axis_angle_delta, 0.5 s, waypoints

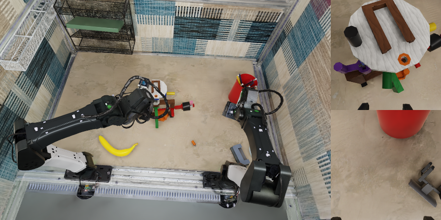R 289 -339 131, 55 -9 -83, -27 -96 -8, 73. L 232 59 247, 66 -25 -70, -32 -95 4, 31. Camera -184 -28 946, 49 1 -87, 6 -100 2

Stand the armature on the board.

right position: -1.5 -5.9 -1.0; rotation: 0.07 0.29 -0.96 35.8; gripper: 7.4
left position: 0.0 0.0 0.0; gripper: 3.1
